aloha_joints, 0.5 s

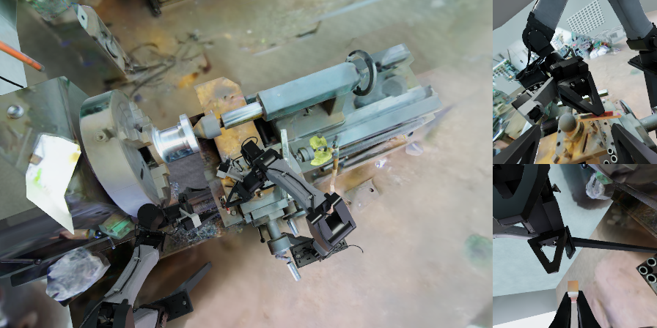R joints 18 106 77 -63 -69 -19, 263 -54 1253, -31 88 -36, 37 -23 -90, 8. L joints -27 96 45 43 64 37, 283 -1 1286, -3 -100 -8, -87 7 -49, 80. Camera 172 -91 2098, 23 -7 -97, -35 -94 -1
[-0.476, 1.680, 0.785, 0.749, 1.119, 0.651, 0.87, 0.313, 1.853, 1.340, -1.104, -1.196, -0.339, 0.08]

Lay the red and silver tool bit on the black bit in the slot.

[-0.476, 1.686, 0.782, 0.763, 1.116, 0.640, 0.85, 0.301, 1.832, 1.400, -1.019, -1.251, -0.321, 0.00]
